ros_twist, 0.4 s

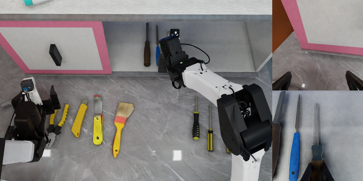R 501 -130 65, 65 -2 -76, -3 -100 0, 20. L 361 339 84, 92 22 -34, 20 -98 -8, 96. Camera -1 -9 879, 42 1 -91, 0 -100 -1

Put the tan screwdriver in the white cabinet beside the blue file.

right_twist: {linear: {x: 0.001, y: 0.000, z: 0.000}, angular: {x: 0.00, y: 0.00, z: 0.00}}
right_gripper: {position: 0.002}
left_twist: {linear: {x: 0.000, y: 0.000, z: 0.000}, angular: {x: 0.00, y: 0.00, z: 0.00}}
left_gripper: {position: 0.096}
